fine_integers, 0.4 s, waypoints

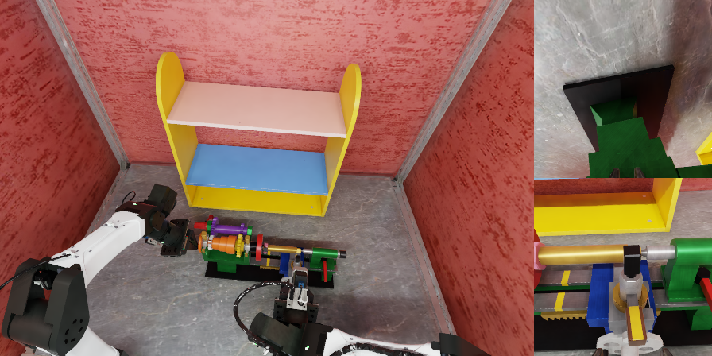R 217 -119 148, 92 -8 -38, -8 -100 1, 34. L 327 178 115, 15 -44 -89, 98 -7 20, 9. Camera -60 -33 882, 66 0 -75, 4 -100 3
21659,-11882,14812,25666,-906,17168,3434,32679,17764,11529,20066,17910,-2568,947

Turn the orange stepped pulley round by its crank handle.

21653,-11896,14827,25670,-922,17179,3414,35242,17773,12442,19865,17655,-2106,0
